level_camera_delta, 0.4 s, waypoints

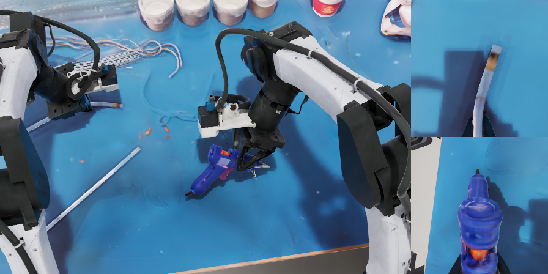R 45 830 278, -41 75 -53, -23 48 85, 25. L -261 890 417, 32 94 7, 22 -1 -98, 7. Camera 904, -2 93 36, 100 2 0

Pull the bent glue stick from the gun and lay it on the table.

R500500500500500500475 L499504498499500501537
